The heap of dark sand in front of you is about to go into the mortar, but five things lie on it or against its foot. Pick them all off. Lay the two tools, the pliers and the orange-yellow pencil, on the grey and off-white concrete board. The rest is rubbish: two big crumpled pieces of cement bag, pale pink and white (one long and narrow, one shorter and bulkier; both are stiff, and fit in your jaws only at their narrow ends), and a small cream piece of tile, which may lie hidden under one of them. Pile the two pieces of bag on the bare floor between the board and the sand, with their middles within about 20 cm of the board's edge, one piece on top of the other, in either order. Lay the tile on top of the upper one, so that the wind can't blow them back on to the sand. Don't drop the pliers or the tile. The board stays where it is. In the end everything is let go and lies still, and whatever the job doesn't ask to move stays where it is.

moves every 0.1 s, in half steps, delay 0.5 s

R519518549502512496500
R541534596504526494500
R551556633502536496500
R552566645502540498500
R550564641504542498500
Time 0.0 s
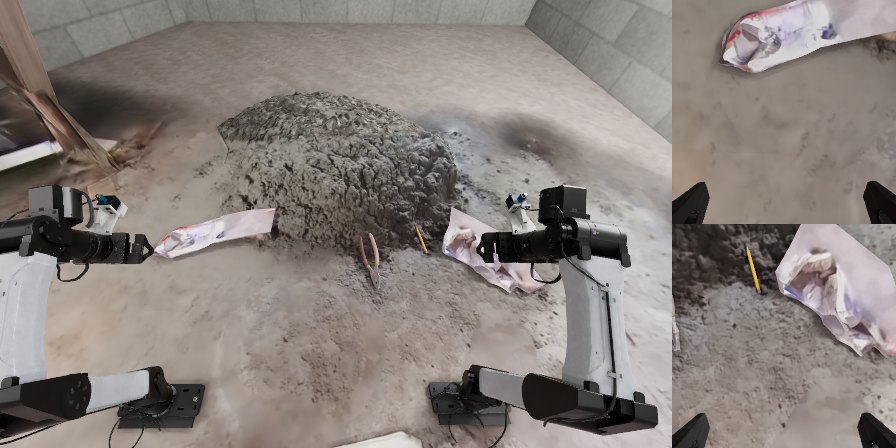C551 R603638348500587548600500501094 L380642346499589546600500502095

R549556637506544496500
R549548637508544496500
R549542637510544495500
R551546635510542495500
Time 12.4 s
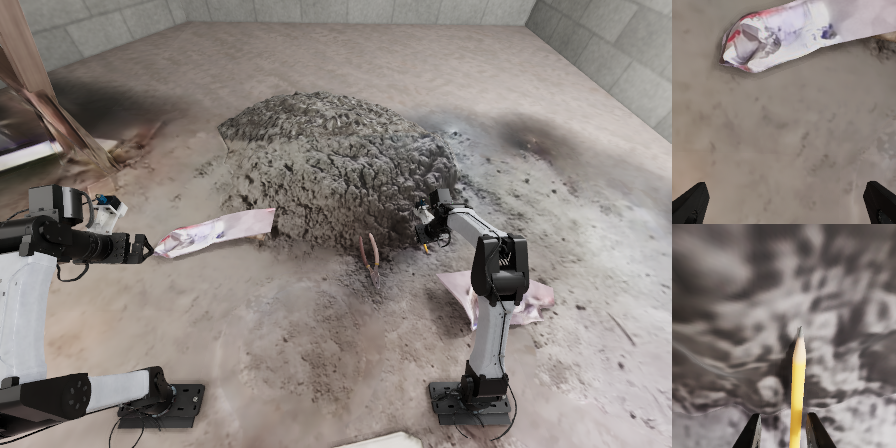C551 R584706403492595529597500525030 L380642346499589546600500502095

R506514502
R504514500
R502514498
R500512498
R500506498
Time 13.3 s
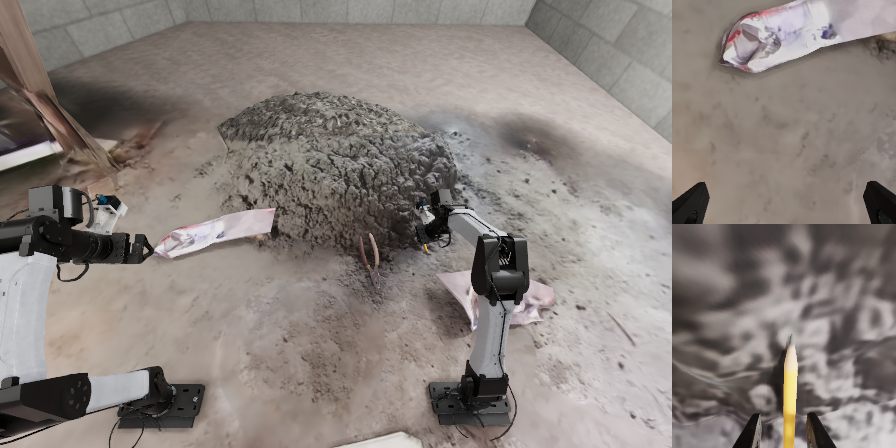C551 R585707404492595531597500525030 L380642346499589546600500502095

R506494500500500500486
R506494500500500500493
R506494500
R502494500500500500484
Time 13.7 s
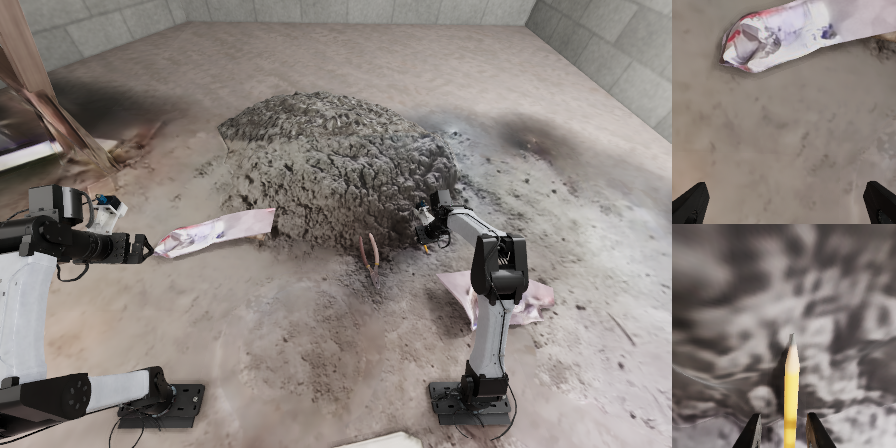C551 R585708404492595530597500525030 L380642346499589546600500502095

R500494500500500500484
R500494500500500500495
R500494500500500500495
R500496500500500500495
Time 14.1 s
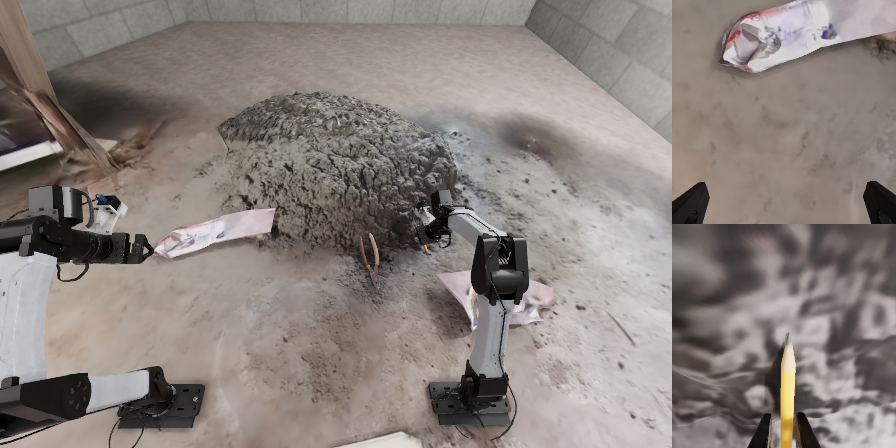C551 R586708404492595530597500525016 L380642346499589546600500502095

R500496500
R500494500
R500494502
R500494502
R500494504
R500494504
R500494504
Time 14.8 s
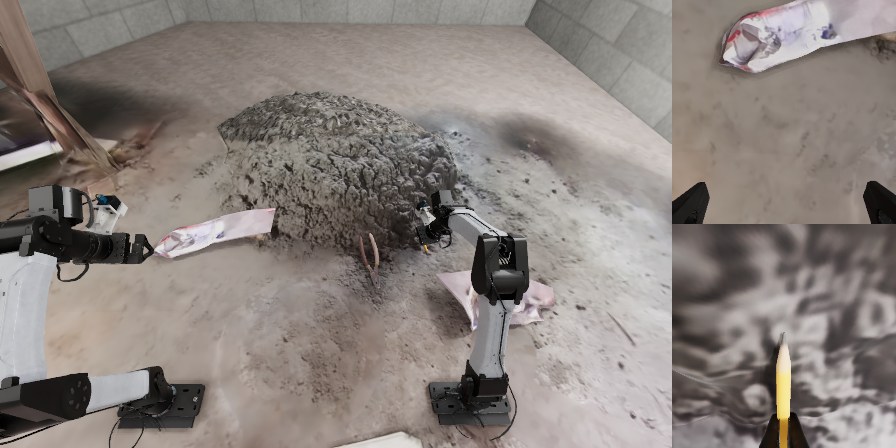C551 R586708404492595530597500525006 L380642346499589546600500502095

R500496502
R500496502
hold
hold
hold
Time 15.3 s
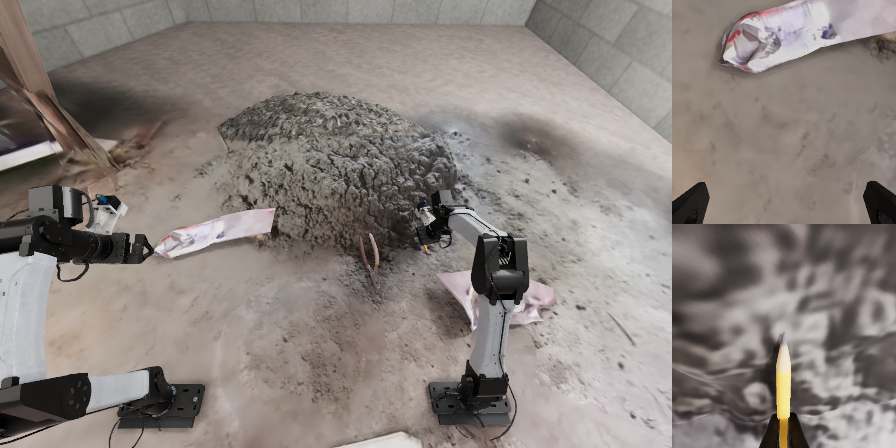C551 R586708404492595530597500525006 L380642346499589546600500502095

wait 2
R501478490
R503456480498500500495
R504428460
R503400446
R503396442504500500495
R501416438
R501464448
R502500462492500500495
R502518472492500500495
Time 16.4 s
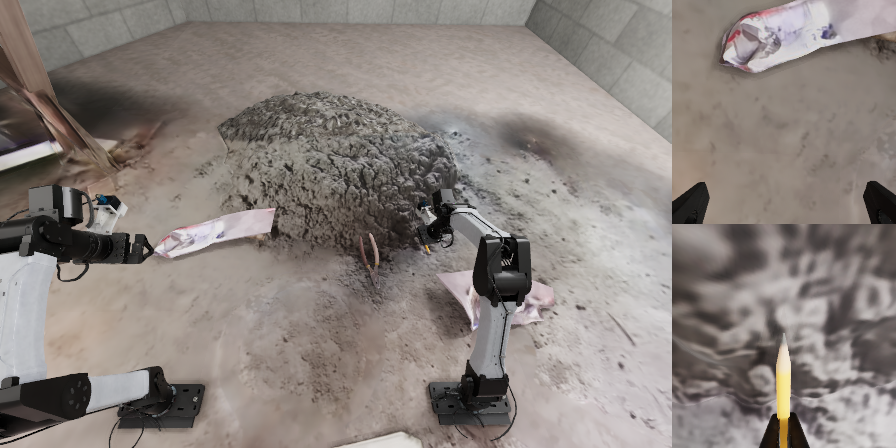C551 R586705402492596528597501525006 L380642346499589546600500502095

R501516476492500500495
R501508484
R501504488
R501502488
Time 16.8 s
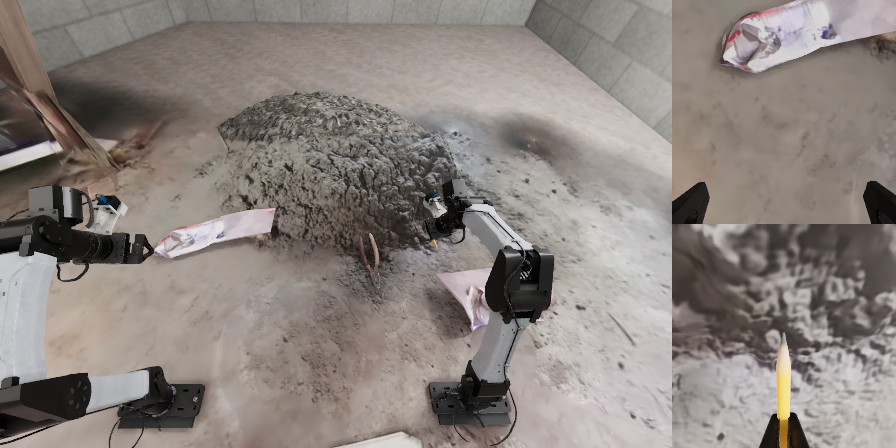C551 R586687397492594534597499525006 L380642346499589546600500502095

R501502490
R500498494
R500496498
R500496500
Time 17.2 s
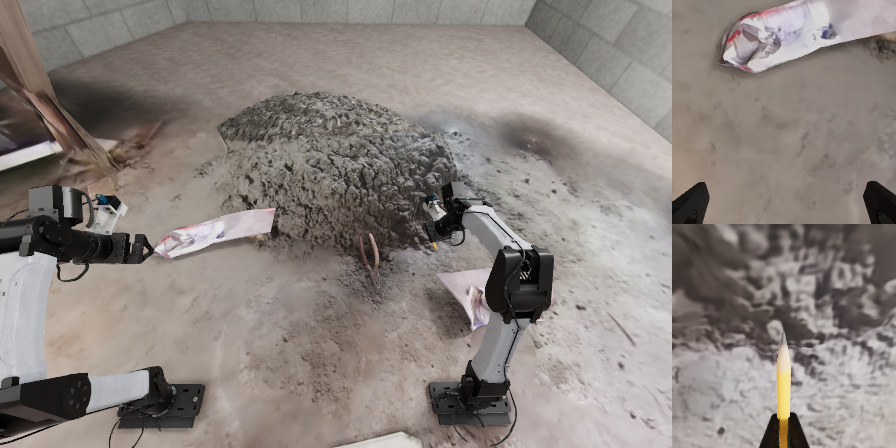C551 R586689394492595531597500525006 L380642346499589546600500502095

hold
hold
hold
R481490473500496500495
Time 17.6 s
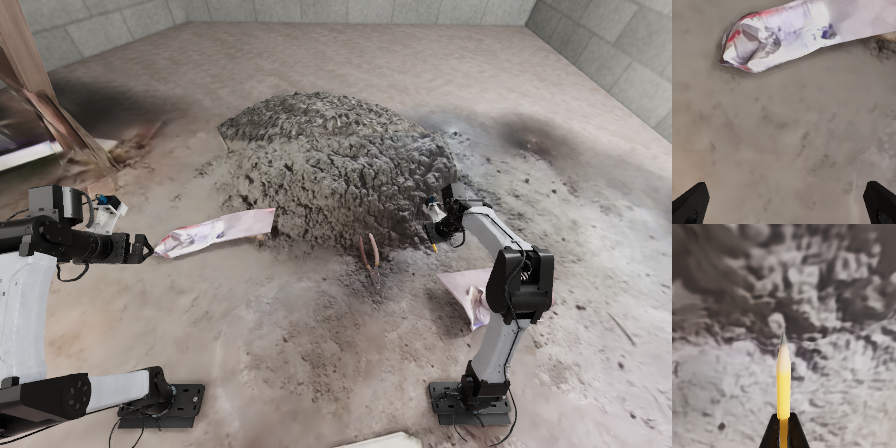C551 R586690393492595530597500525006 L380642346499589546600500502095

R461480444500490500495
R435474404498484500495
R412470385496476498495
R403478371492472498495
R407488367488470497495
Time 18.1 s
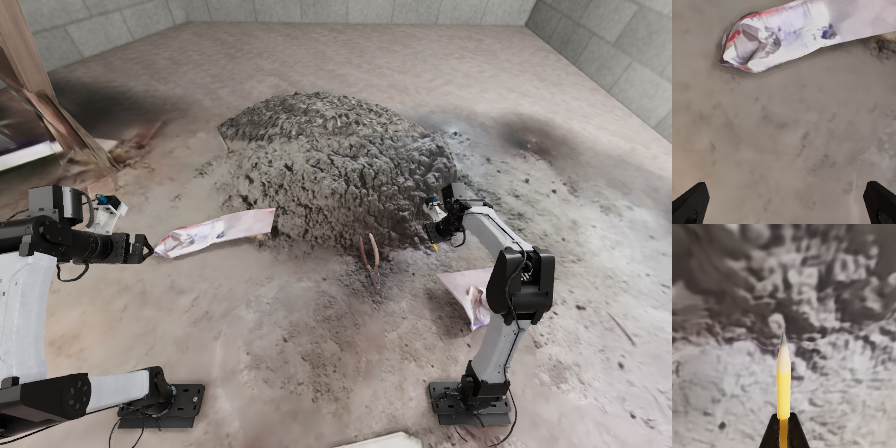C551 R586690393492595530597500525006 L380642346499589546600500502095

R415498365486470495495
R417500363486468493495
R417502363486464491495
R419500363488460491495
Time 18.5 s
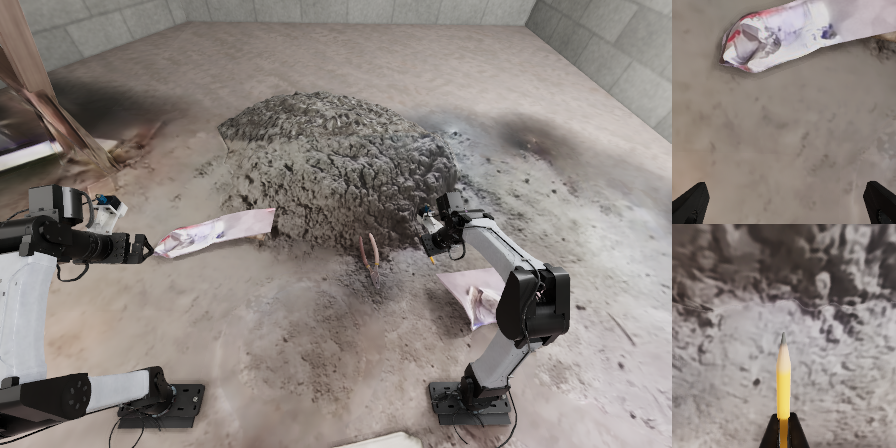C551 R579686379490595529595500533006 L380642346499589546600500502095

R423502366489458489495
R425504366489454487495
R427506368491450487495
R429508368491448485495
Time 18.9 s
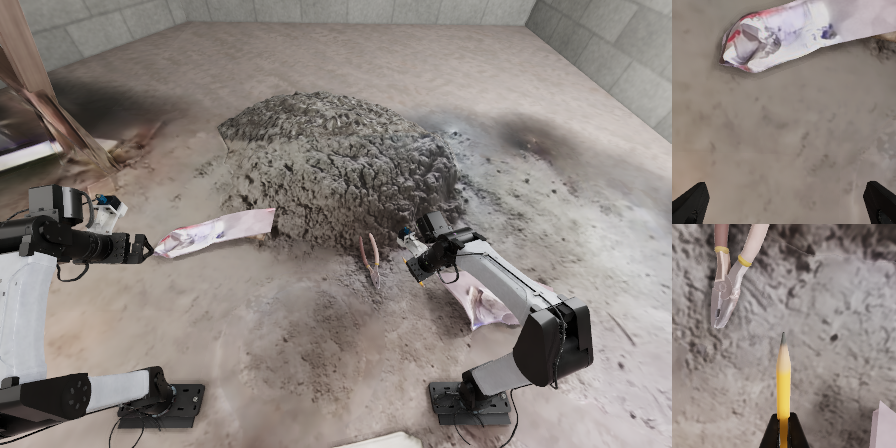C551 R563683357485596522586502551006 L380642346499589546600500502095

R429510368493448484495
R429512368495446484495
R427514370497446484495
R425514374499448484495
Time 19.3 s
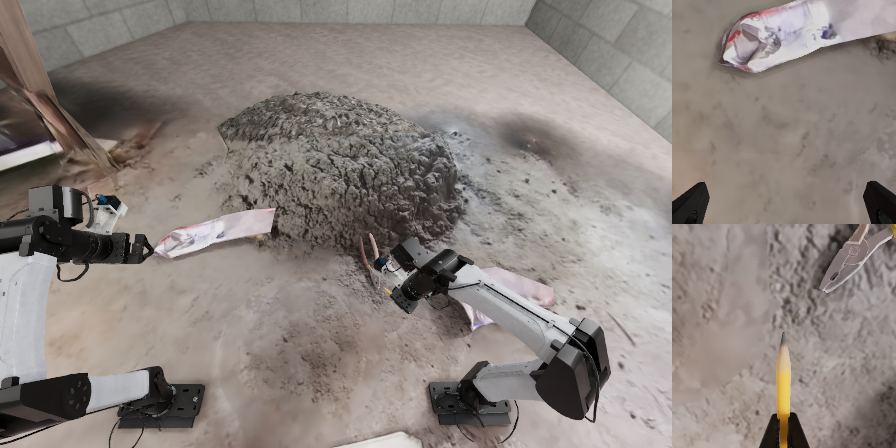C551 R547681334482597513568502573006 L380642346499589546600500502095

R421514375501450486495
R419516373503452486495
R423520372505454486495
R425526372505458486495
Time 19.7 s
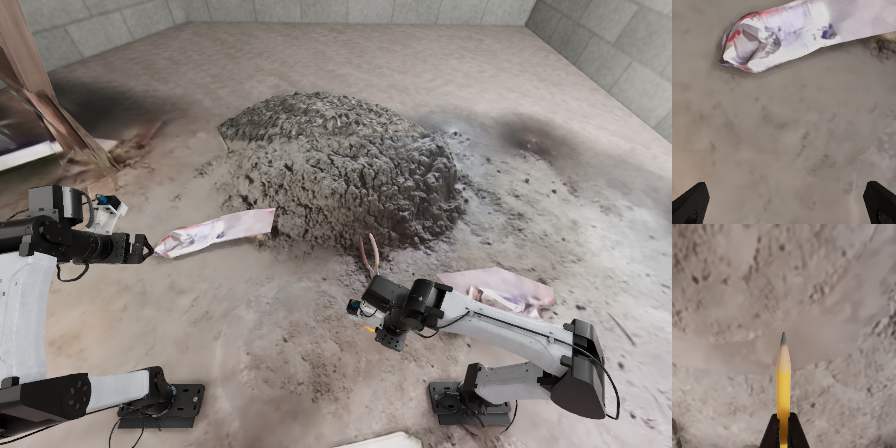C551 R532682308484599503534503594006 L380642346499589546600500502095

R431530372507462484495
R433532370507466484495
R437536370509470482495
R443538373511472483495
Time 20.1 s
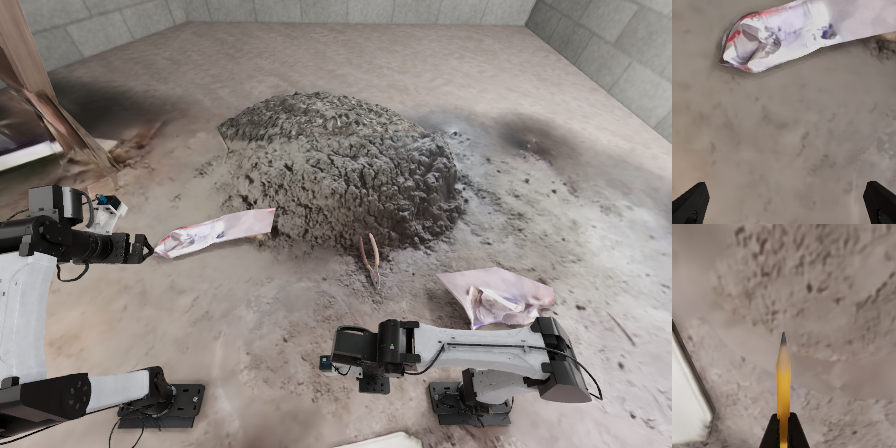C551 R519684284490599497501503600006 L380642346499589546600500502095

R443538373513476483495
R441540373513478485495
R442546387511482491495
R449554401508486494495
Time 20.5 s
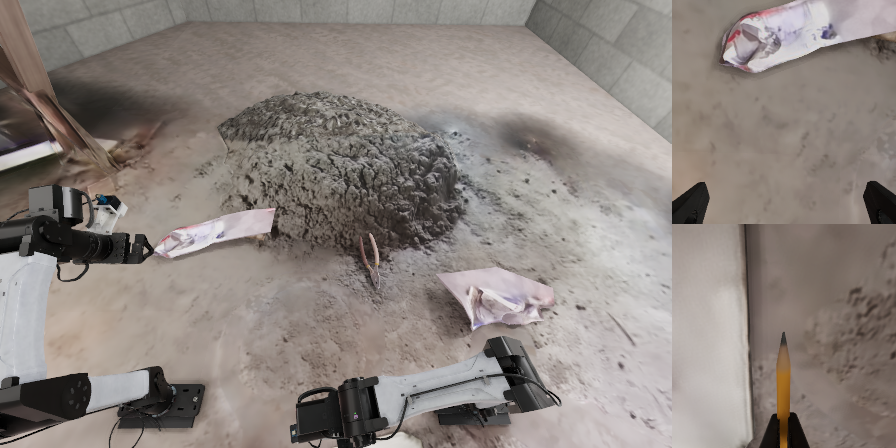C551 R508688264495600496478503598006 L380642346499589546600500502095

R469564444508494498495
R477572473506500502495
R496570498506504498495
R504566506508504494495
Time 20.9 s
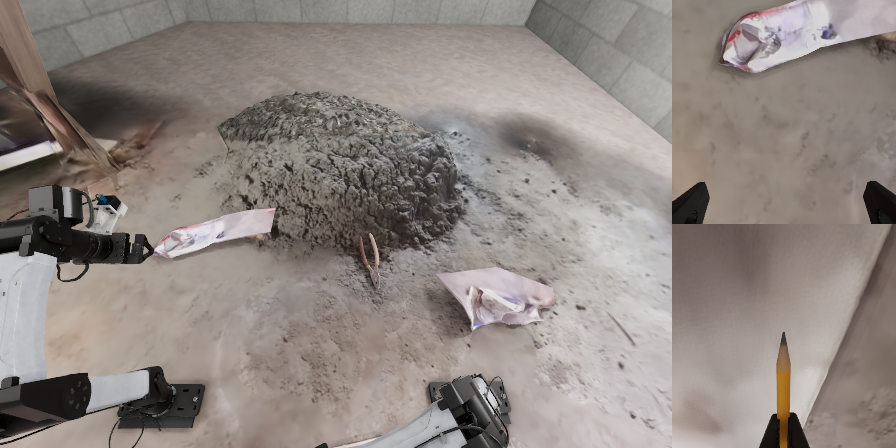C551 R494692237500600498459502591006 L380642346499589546600500502095

R502548504508504496495
R498536504506502496495
R498534504506502496495
R500532504506502496495
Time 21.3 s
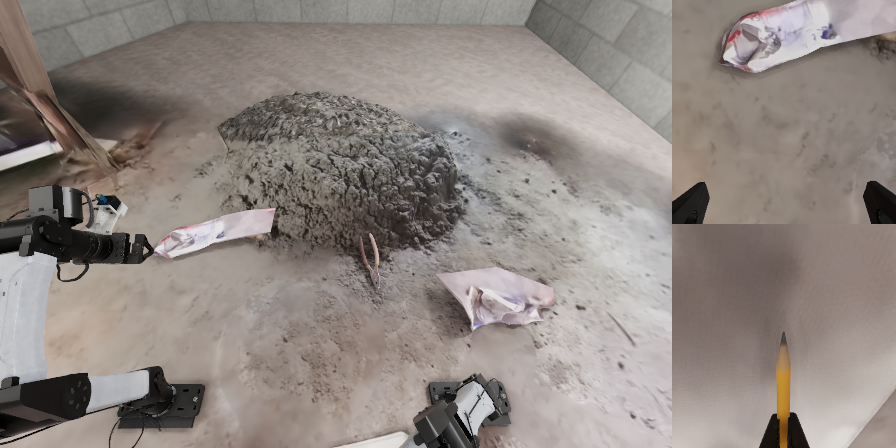C551 R489699227499600498454502589006 L380642346499589546600500502095

R500532502506502496495
R502532502506502496495
R502530504506502496495
R502522502506502496495
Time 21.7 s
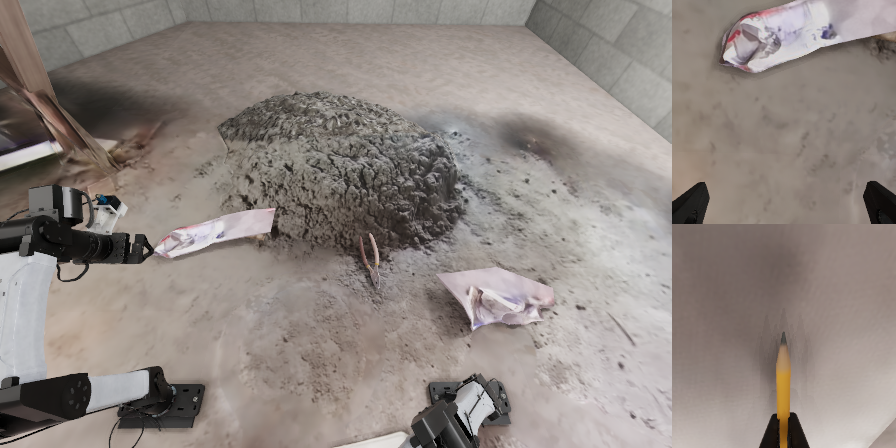C551 R490702227500600498455502589006 L380642346499589546600500502095

R502512500
R502510500
R502510502
R502510502
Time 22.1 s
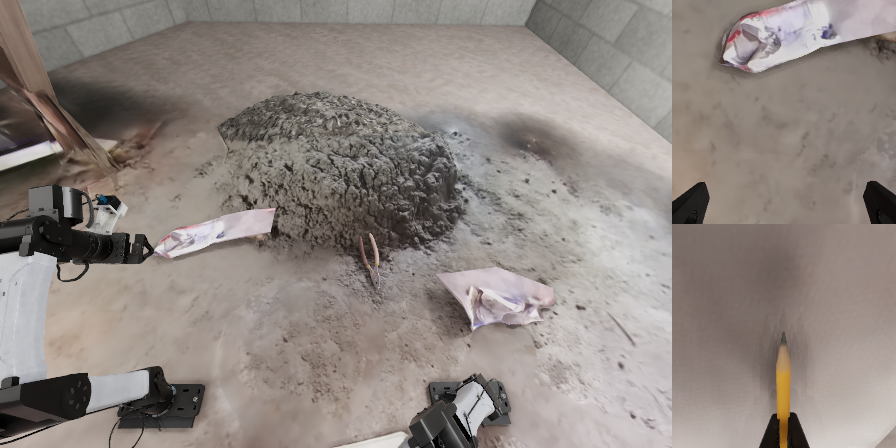C551 R489704227500600499455501589006 L380642346499589546600500502095

R502510502
R502510502
R502508502
R502510502
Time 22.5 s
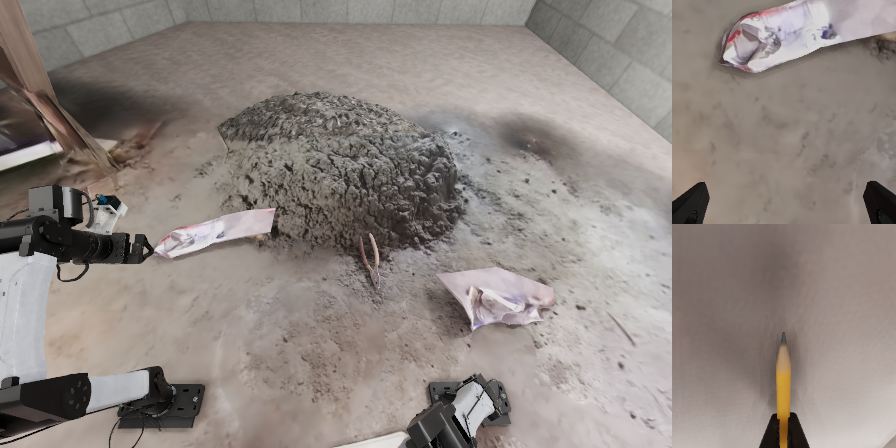C551 R489705227500600500456500590006 L380642346499589546600500502095

R502508502
R502508502
R502508502
R508500502502500496524
R516492503502500492524
R512456503502500494518
R517426491496498496500
R519400525496508502500
